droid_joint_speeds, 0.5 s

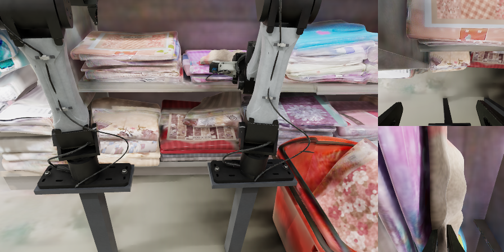R joints -11 92 21 66 -13 -91, 404 -243 59, 100 3 -7, 7 0 100, 13. L joints 13 77 99 -85 6 11, 272 243 212, 47 1 -88, 0 -100 0, 92. Camera -415 3 319, 84 -8 -54, -8 -100 3

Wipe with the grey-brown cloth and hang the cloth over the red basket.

[-0.02, -0.46, 0.04, -0.50, -0.02, 0.00, 1.00, 0.00, 0.00, 0.00, 0.00, 0.00, 0.00, 0.00]
